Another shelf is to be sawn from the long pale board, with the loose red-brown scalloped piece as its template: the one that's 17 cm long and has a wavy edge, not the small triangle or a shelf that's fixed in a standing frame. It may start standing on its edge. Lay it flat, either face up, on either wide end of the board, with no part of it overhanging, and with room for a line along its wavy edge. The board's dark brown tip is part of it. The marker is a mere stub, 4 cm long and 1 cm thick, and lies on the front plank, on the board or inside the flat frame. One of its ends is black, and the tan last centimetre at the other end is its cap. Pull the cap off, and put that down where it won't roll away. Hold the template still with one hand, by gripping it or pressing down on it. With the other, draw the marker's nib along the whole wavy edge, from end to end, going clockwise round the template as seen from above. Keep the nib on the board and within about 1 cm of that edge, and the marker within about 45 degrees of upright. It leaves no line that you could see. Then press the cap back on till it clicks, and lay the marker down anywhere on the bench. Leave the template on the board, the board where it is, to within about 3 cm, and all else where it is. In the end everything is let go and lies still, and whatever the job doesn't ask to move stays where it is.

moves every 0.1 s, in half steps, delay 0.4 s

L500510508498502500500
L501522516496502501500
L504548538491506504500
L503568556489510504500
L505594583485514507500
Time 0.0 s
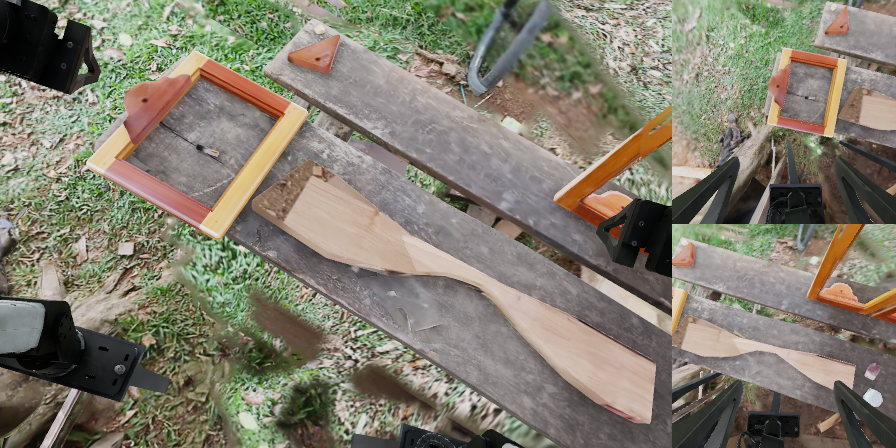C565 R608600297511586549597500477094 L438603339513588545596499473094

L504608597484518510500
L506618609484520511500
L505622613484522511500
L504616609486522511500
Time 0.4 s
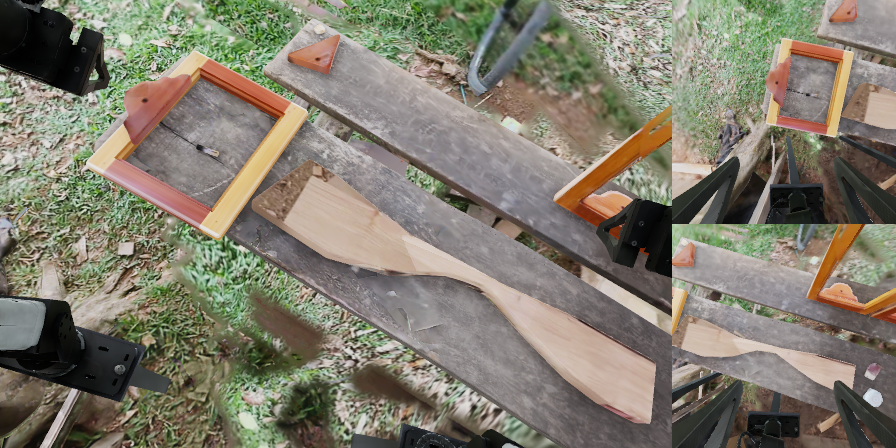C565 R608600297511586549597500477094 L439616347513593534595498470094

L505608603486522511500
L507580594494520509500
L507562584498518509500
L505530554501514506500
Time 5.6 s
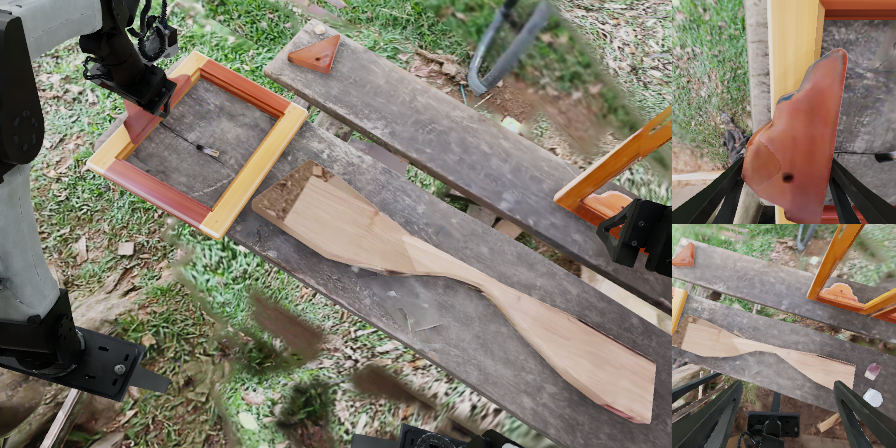C565 R608600297511586549597500477094 L442670378508599513589499455071

L502490500
L502482500
L513464493500502500490
L524446489502506500490
L552430473502518500490
L574416460502528500490
L605412444506546499490
L623414434509560496490
L635428423509572496490
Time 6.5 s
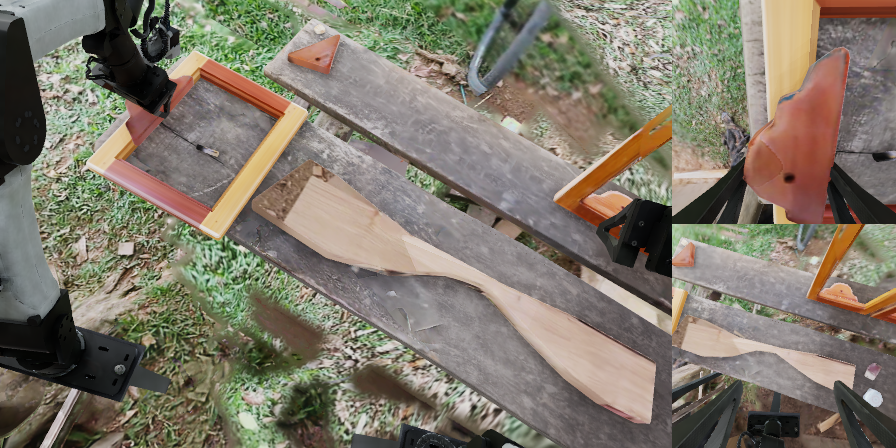C565 R608600297511586549597500477094 L444670377507599511588499453072

L639450410505578497490
L640464406501582496490
L640468404501582496490
L640464408501584494490
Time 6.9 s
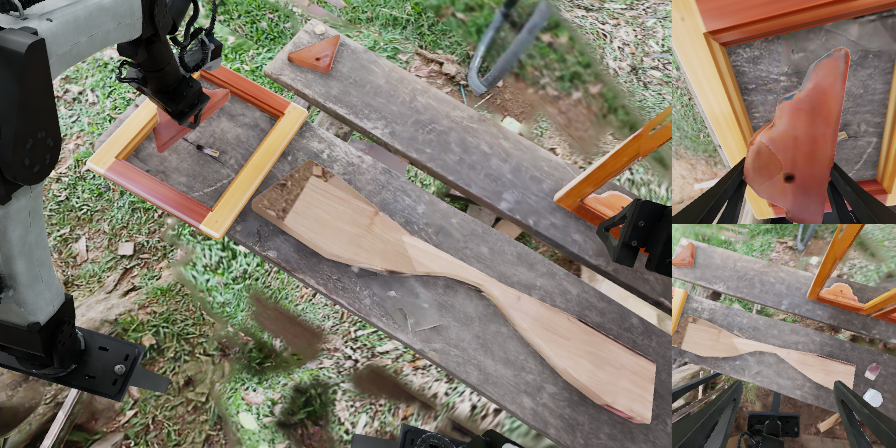C565 R608600297511586549597500477094 L467662367510599510570500428072

L641464410500584492490
L643462413500584492490
L645470419498584492490
L642484416495582495490
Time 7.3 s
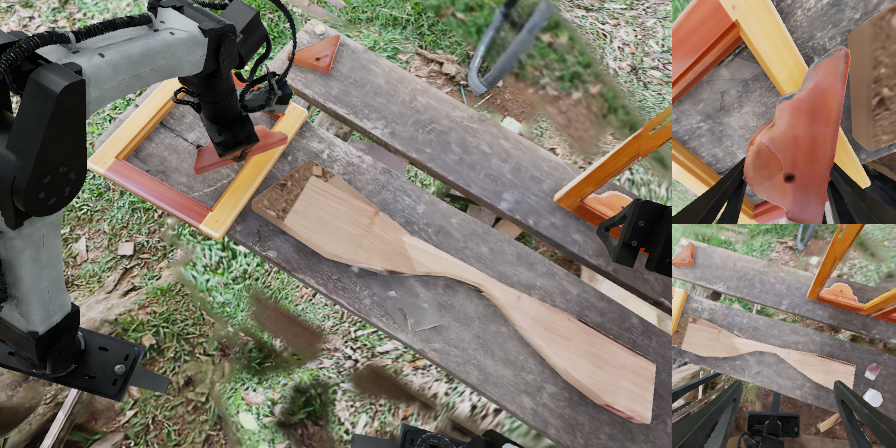C565 R608600297511586549597500477094 L487662354511599505539500408072

L635490413493580497490
L618494419494572499490
L601496426494562499490
L572500442494546499490
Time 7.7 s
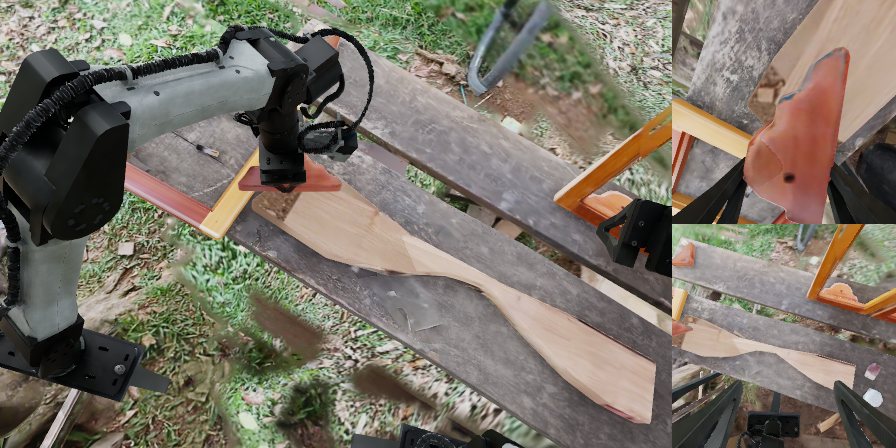C565 R608600297511586549597500477094 L512660341515599501497502400072

L548504455494534499490
L521498471492520500490
L507490484494512499490
L500482492493508497490
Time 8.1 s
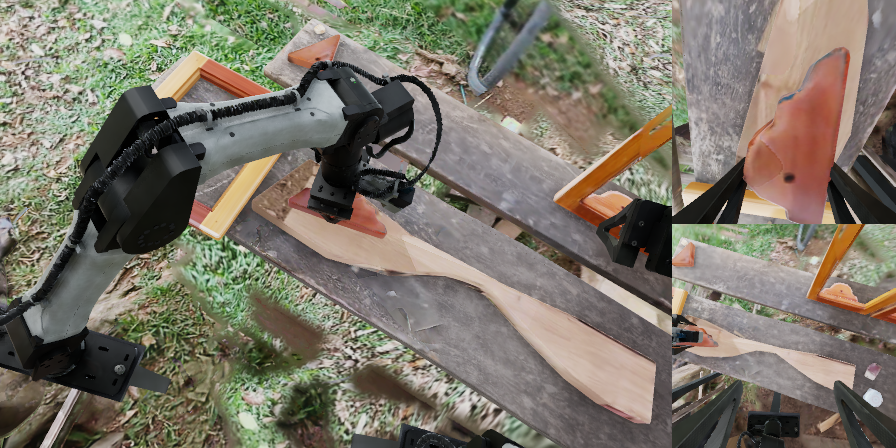C565 R608600297511586549597500477094 L533663329514599496463502407072

L501480494495506497490
L501480496495506497490
L503480495495506497490
L503484495495504497490
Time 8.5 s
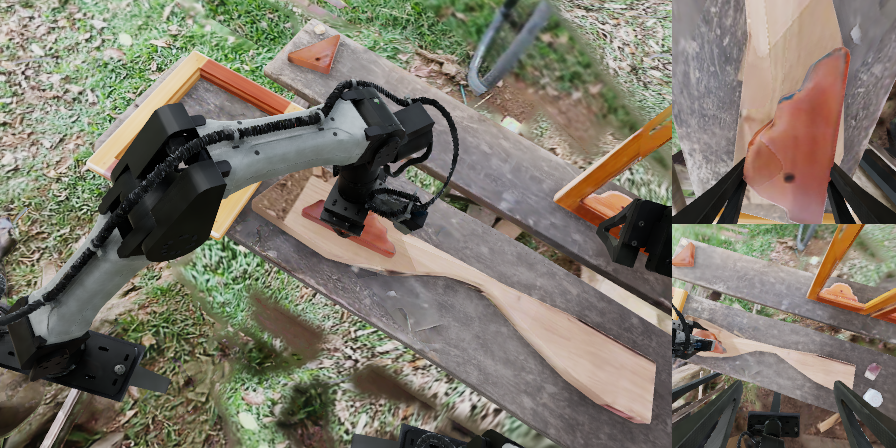C565 R608600297511586549597500477094 L535664327512599494459500409072

L499494494
L495502495
L496502499
L496502503
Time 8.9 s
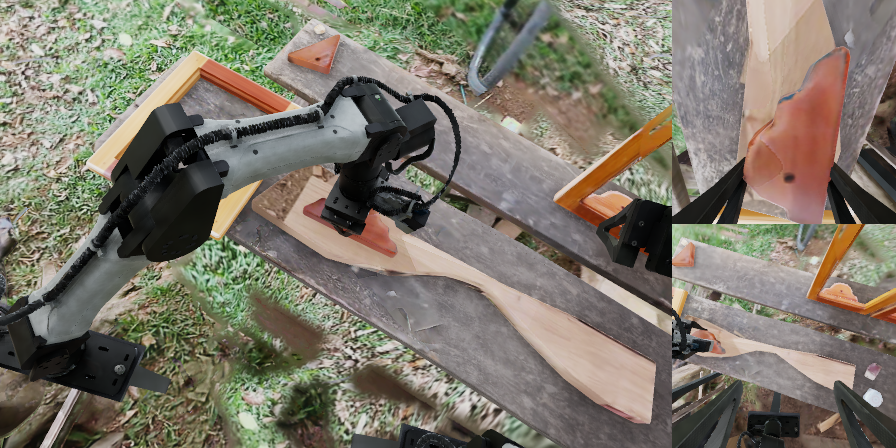C565 R608600297511586549597500477094 L535662327514599493457500410072

L496502503
L498502502
hold
hold
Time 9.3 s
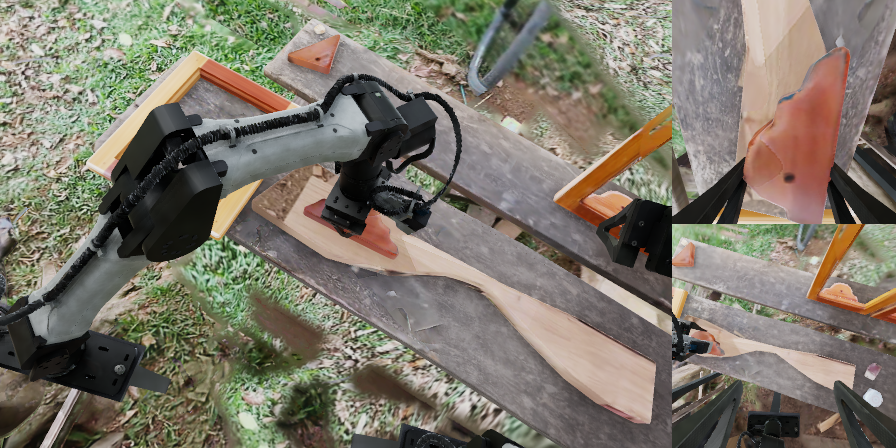C565 R608600297511586549597500477094 L535662326514599492456499410072

hold
L498508502
L499516504502498500490
L499522504
L501524506
L508518511503496495490
L511512512505496493490
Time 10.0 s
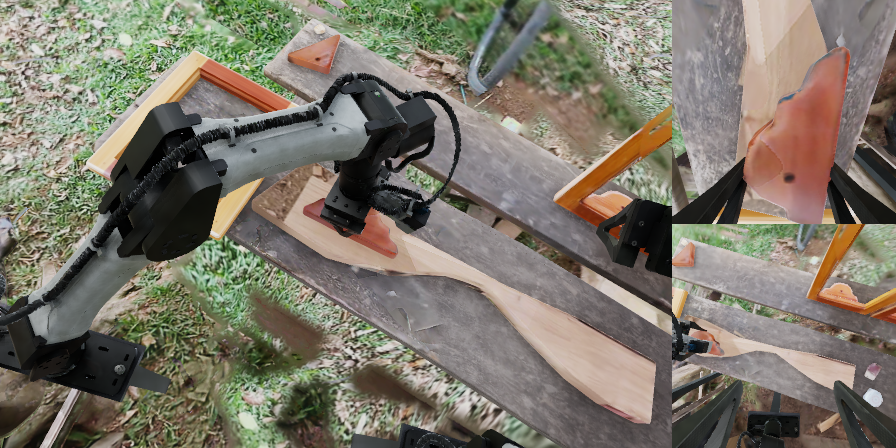C565 R608600297511586549597500477094 L535662326513599492456498410072

L511514512505496493490
L508516509503496495490
L510508508503498495490
L512504508505498495490
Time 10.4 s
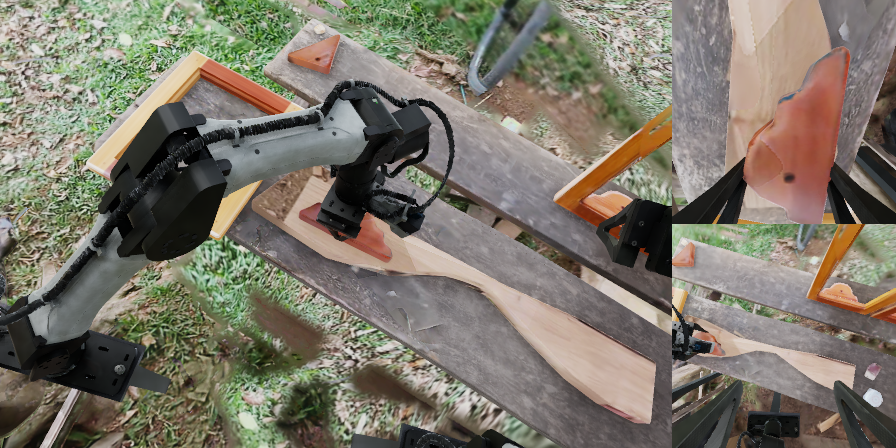C565 R608600297511586549597500477094 L534666326512599491457497410072

L510502508503498495490
L509502506503498495490
L507502507
L507502507
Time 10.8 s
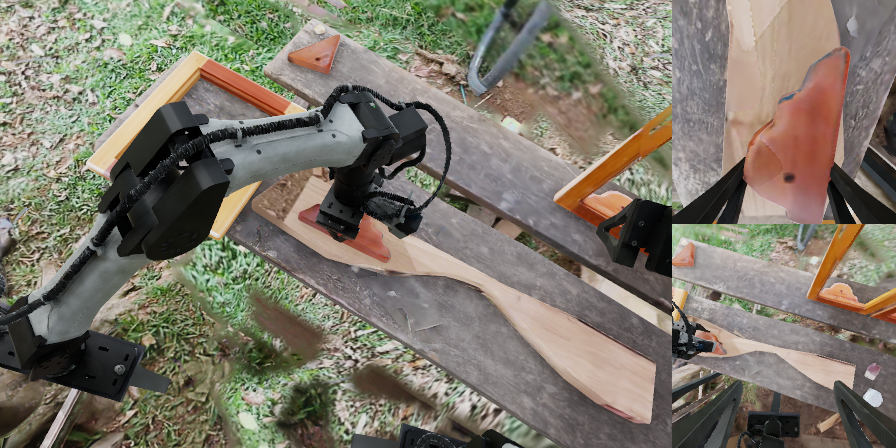C565 R608600297511586549597500477094 L534667326513599491457497410072

L505502505
L503500504
hold
hold
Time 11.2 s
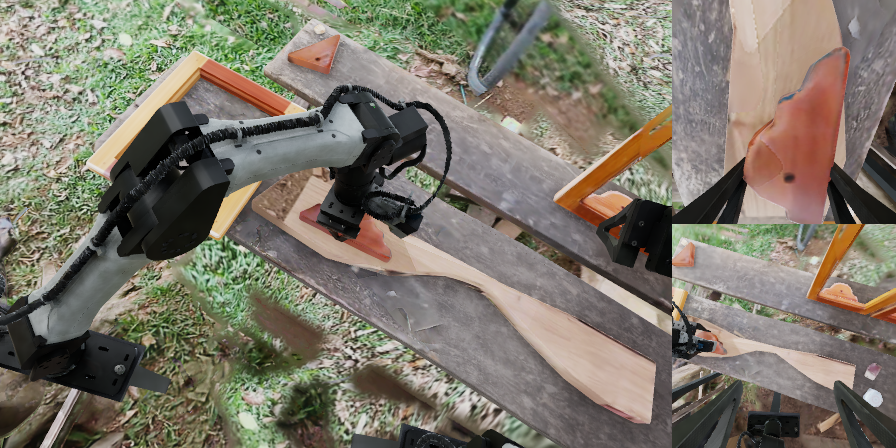C565 R608600297511586549597500477094 L534668327514599492457498410072

L500500502502498500524
L500500502500498500524
L500498502502498500516
hold
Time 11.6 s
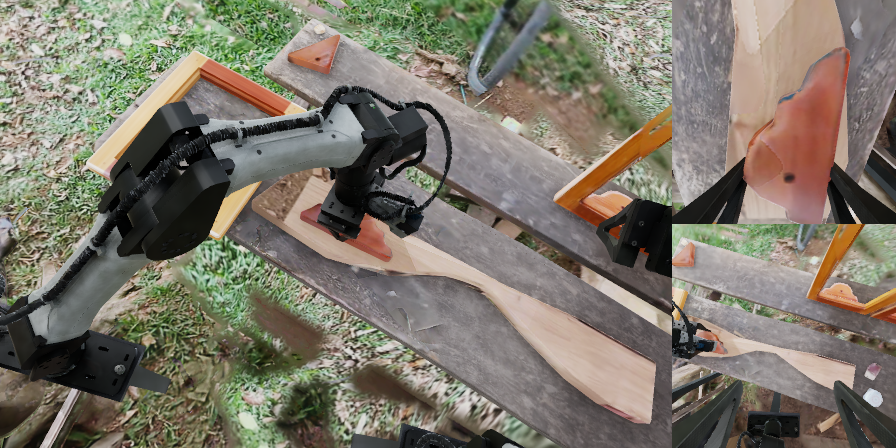C565 R608600297511586549597500477094 L534668327514599492457498410072

hold
L496496499
L496486499
L498474498
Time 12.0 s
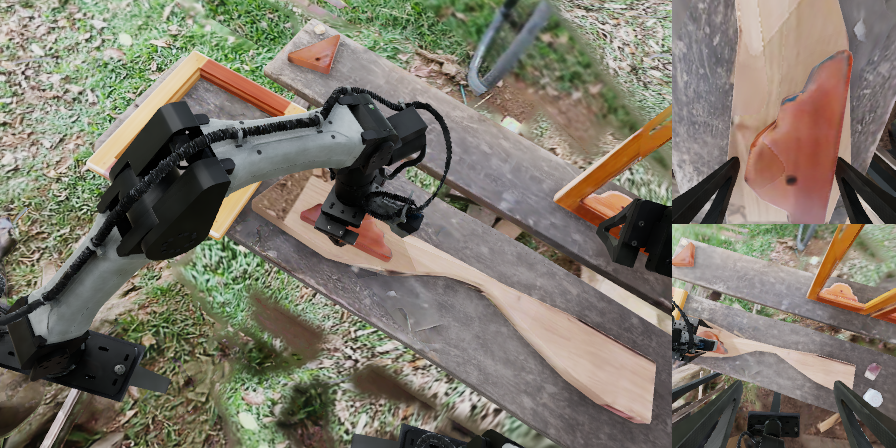C565 R608600297511586549597500477094 L535668327515599492457499410094

L498450500
L498424500
L500412500
L493416497
L477446497497498507500
L467468499496494509500
L454482505494478511492
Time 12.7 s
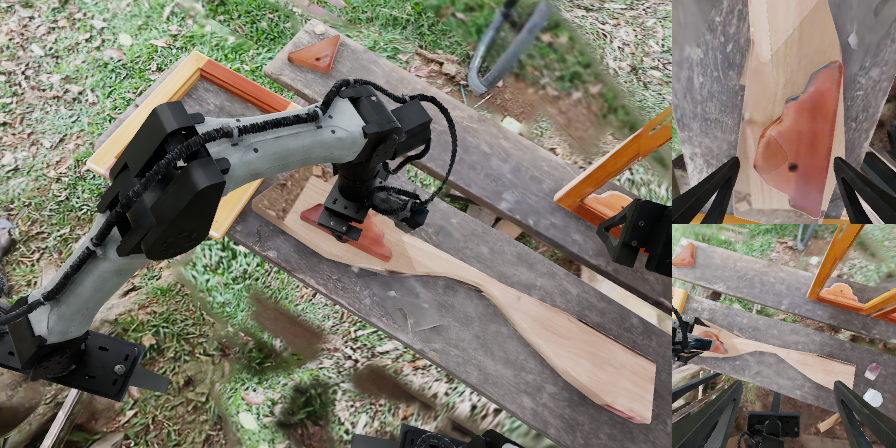C565 R608600297511586549597500477094 L537659328518598494458502409094

L448478515494464511492
L439476521494444511491
L433466524496428511495
L434458526498414511492
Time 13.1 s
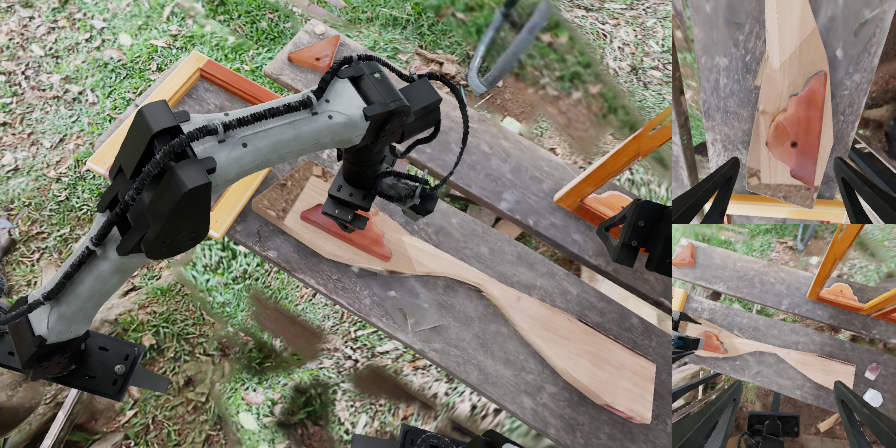C565 R608600297511586549597500477094 L535655329516598493461500408091

L439458529500406510495
L441464529500400510492
L436472527500398512495
L436474527500396512492
